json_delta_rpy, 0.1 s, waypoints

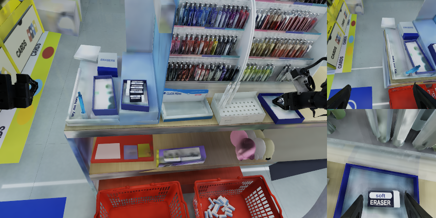R 469 -634 33, 68 9 -73, 12 -99 -2, 58. L 423 226 226, 80 -15 -58, -18 -98 0, 90. Camera 53 -5 553, 62 -21 -76, -20 -97 11

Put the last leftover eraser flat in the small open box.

{"right": {"position": {"x": -4.0, "y": 2.3, "z": -14.1}, "rotation": {"roll": 1.6, "pitch": 1.6, "yaw": -1.0}}, "left": {"position": {"x": 0.5, "y": 0.5, "z": -0.2}, "rotation": {"roll": 0.2, "pitch": 0.1, "yaw": 0.1}, "grip": 1.00}}
